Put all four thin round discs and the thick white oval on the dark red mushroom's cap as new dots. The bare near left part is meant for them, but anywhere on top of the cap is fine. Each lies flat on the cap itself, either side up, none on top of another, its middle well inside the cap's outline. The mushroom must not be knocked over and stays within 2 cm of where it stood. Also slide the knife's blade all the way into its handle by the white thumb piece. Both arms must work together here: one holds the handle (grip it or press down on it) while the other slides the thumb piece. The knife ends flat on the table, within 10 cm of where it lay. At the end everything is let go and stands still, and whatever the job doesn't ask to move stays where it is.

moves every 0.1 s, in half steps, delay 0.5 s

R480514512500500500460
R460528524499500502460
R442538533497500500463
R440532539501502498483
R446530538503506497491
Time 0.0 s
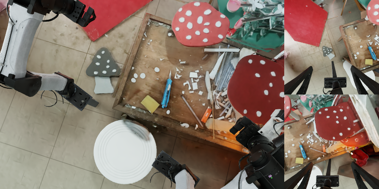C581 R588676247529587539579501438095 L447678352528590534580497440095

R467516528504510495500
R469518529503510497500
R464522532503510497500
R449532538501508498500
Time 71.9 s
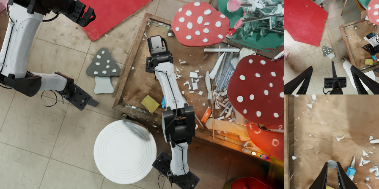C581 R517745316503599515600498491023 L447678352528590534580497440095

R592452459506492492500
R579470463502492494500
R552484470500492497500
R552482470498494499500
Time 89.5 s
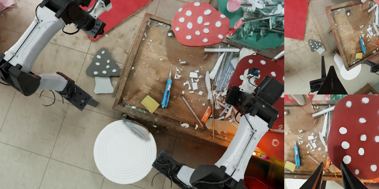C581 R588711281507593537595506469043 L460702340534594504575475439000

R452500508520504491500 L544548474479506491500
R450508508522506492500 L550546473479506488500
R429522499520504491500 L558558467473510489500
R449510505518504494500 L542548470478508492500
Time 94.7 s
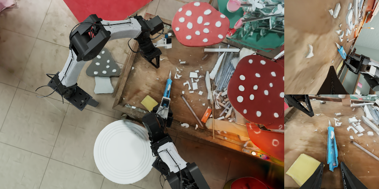C581 R526750274524564573596496472044 L518745318544564437539423449000

R496504505497494503500
R497504503497496503492
R497504503497496503492
R497504503497496503484
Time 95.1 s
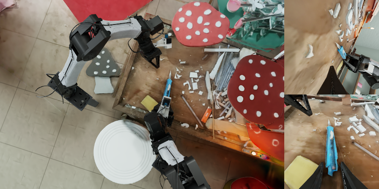C581 R526751275523563574596497472044 L518745318544564437539423449000

R499502502499496502484
R499502502497498500484
R497502500498498499484
R497502500499498502492
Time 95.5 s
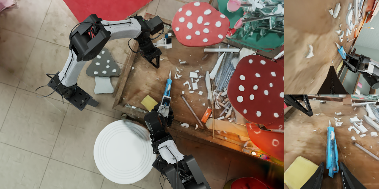C581 R526751276523563574596498473039 L518745318544564437539423449000

R497502500499498502492
R497502500499498502492
R498500499
R502500504498494499490
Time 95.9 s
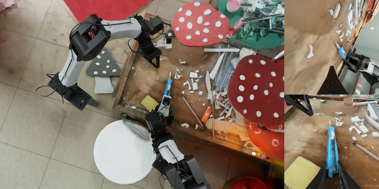C581 R526752276521563574597498474030 L518745318544564437539423449000

R504498508497488500490
R504498514497480500490
R506500515497474500490
R503500518497468500490
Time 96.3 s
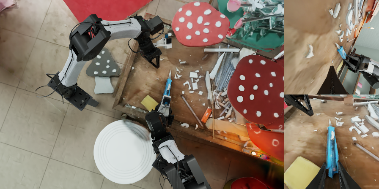C581 R526752276521564574597498474030 L518745318544564437539423449000

R503500518498462499490
R499500520498458499490
R498500522498456499490
R494500523498454499490
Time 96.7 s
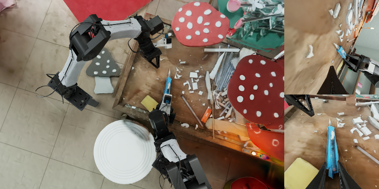C581 R527751278516565575598499480030 L518745318544564437539423449000

R494500526498452499490
R493500528498450499490
R491502527498450499490
R490502525500452500490
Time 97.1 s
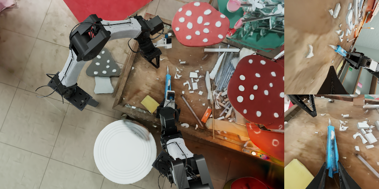C581 R530751281505566575600499493030 L518745318544564437539423449000

R490502522500452500490
R491502518497456500490
R490502515497458500490
R490502512497464500490
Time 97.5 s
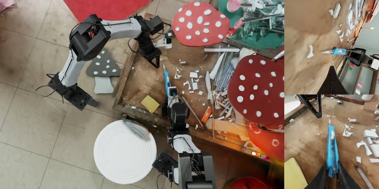C581 R532751286491566575599500513030 L518745318544564437539423449000

R488502508497466500490
R489506501496476502490
R491510495493484502490
R493512489493490502490
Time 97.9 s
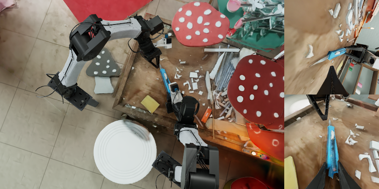C581 R533752290476566572595500532030 L518745318544564437539423449000

R494516488490494502490
R496518489490496502490
R497520487489498504490
R497520487489498504490
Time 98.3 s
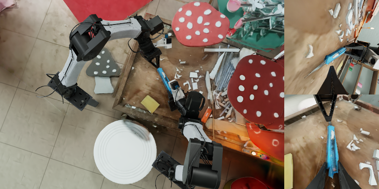C581 R533752293467566568590499544030 L518745318544564437539423449000

R497518487489500501490
R497518487489500501490
R497520487489500501490
R497520487489500501490
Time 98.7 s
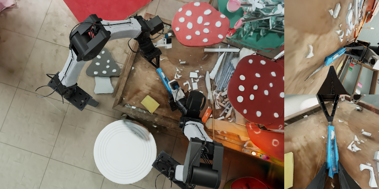C581 R533752293465566567589499546030 L518745318544564437539423449000

R497518487489500501490
R497518487489500501490
R497518487490502502490
R499518486492502501490
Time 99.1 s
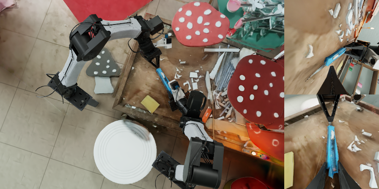C581 R533752293465565567588500547030 L518745318544564437539423449000

R499518486492502501490
R499518486492502501490
R500518487492502501490
R500516487492502501490
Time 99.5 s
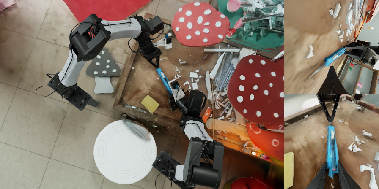C581 R533752293464566566588500548030 L518745318544564437539423449000

R502516488493502499490
R502516488493502499490
R502516488493502499490
R502516488493502499490
R502516488493502499490
R500516487493502499490
R500516487493502499490
R502516488493502499490
R502516488493502499490
R502516488493502499490 L504506495
R502516488493502499490 L508512491
R502516488493502499490 L508516486
R502516488493502499490 L509520482
R502516488493502499490 L506518479
R502516488493502499490 L502520481
R502516488493502499490 L496522486
R502516488493502499490 L492526491
R502516488493502499490 L488526493
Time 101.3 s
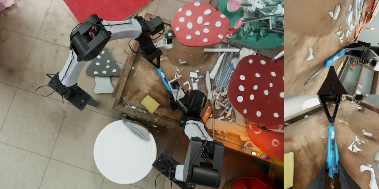C581 R533752293464566566588500548030 L519746318545564438538423449000

R502516488493502499490 L488526493
R500516487492502501490 L488520493
R500516487493502499490 L489516494
R502516488493502499490 L492516488
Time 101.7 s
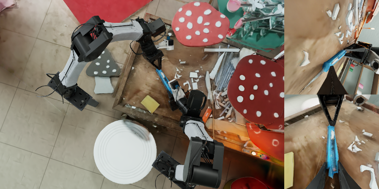C581 R533752293464566566588500548030 L520747316545564438538423448000

R502516488493502499490 L495516481
R502516488493502499490 L499516473
R502516488493502499490 L502516466
R502516488493502499490 L505516458501502506500
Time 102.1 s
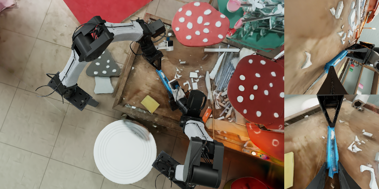C581 R533752293464566566588500548030 L520749316545564437538423449000

R502516488493502499490 L505516455502502507500
R500516487493502499490 L504516454504502508500
R502516488493502499490 L502516456504500508500
R502516488493502499490 L502516456504500508500
R502516488493502499490 L502516456504500508500
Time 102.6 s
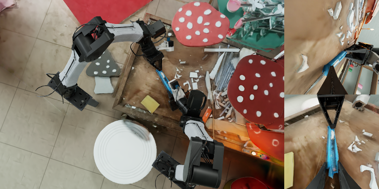C581 R533752293464566566588500548030 L522749315546562437537422450000

R502516488493502499490 L503516458504500508500
R502516488493502499490 L501516457504500508500
R502516488493502499490 L500516459505500509500
R502516488493502499490 L499516463505500509500
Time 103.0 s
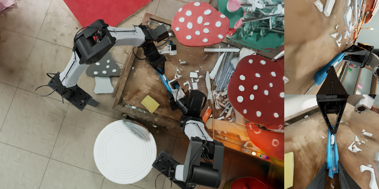C581 R533752293464566566588500548030 L524749311546562436537421450000

R502516488493502499490 L496516466505500509500
R502516488493502499490 L494516469505500509500
R500516487493502499490 L494516469504500508500
R500516487493502499490 L495516468504500508500
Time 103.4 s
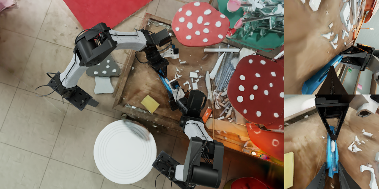C581 R533752293464566566588500548030 L527749306546561436536421451000

R502516488492502501490 L493516471504502508500
R502516488493502499490 L493516474505502507500
R502516488493502499490 L493516474505502507500
R500516487493502499490 L491516472505504507500
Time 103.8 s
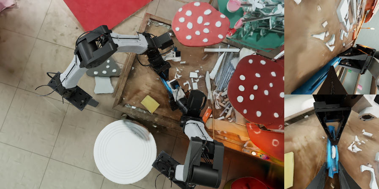C581 R533752293464566566588500548030 L529749303546562436537421451000

R502516488493502499490 L491516472506504505500
R502516488493502499490 L493516474506504505500
R502516488493502499490 L493516474505504507500
R502516488493502499490 L491516472505504507500
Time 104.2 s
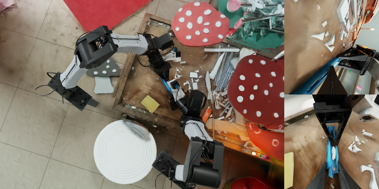C581 R533752293464566566588500548030 L529749303546562436538421451000

R502516488493502499490 L491516472505504507500
R502516488493502499490 L493516474505504507500
R502516488493502499490 L493516474505504507500
R502516488493502499490 L493516474505504507500
R502516488493502499490 L493516474505504507500
R502516488493502499490 L493516474505504507500
R502516488493502499490 L493516474506504505500
R502516488493502499490 L493516474506504505500
R492494507493502499490 L495496496505504507500
R486472524493502499490 L496474520505504507500
R487474523493502499515 L489466530506504505500
R489480514497502500515 L477464535
R498478509503502500511 L453472539
R503472513508504499500 L439466543
R503462513508504499500 L432446520
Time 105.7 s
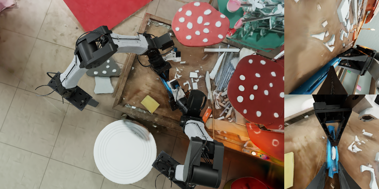C581 R533751293464567565588501548030 L529748303545563437539422451000

R504454511508502499500 L428428493502504494500
R504454511508502499500 L445432479502504494500
R505444517511502499500 L445432473502504494500
R505432522515502497500 L441440471502504494500
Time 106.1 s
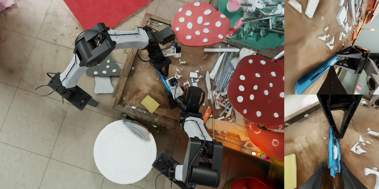C581 R531752293463571561588505548043 L527745308543565437541424450000

R506432525518502497500 L443454472
R506420531522502498500 L443446472
R507410536524502499500 L443444475
R508402538525500497500 L442450474500502497540
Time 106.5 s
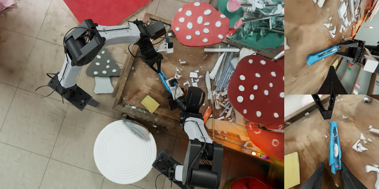C581 R531752291463573558588507547043 L518739310543565438541424449000

R507398539525500497500 L448454479500502497540
R499402520525500497500 L467468486500500497540
R493410499522500498500 L475482490500500497540
R489414486522500498500 L481488492498500499540
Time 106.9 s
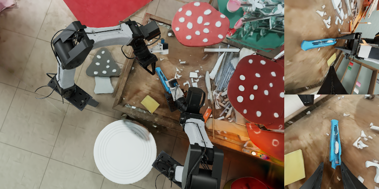C581 R531750289463575555588509546043 L511733306543565438540424448000

R488424477520502498500 L485488493500500497529
R487440484517500498500 L488484496498500496513
R486446489517500498500 L490484497501500496505
R489450494517500498500 L493484497
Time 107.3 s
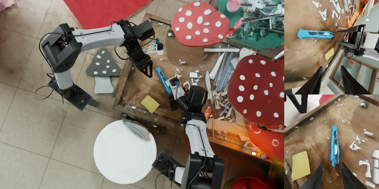C581 R531743290464574557588508547043 L506728304543565438540424448056

R489450494518500499500 L495488496
R490448500518500499500 L497496497
R494452508520500498500
R494456508520500498540
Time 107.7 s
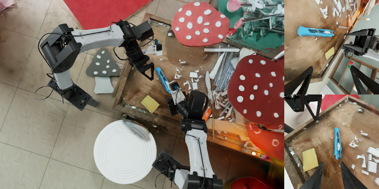C581 R530737284464573558588506546043 L504728303543565437540424448094

R498460506521500499540
R497462503521500499533
R499460504521500499513
R498458512521500499507
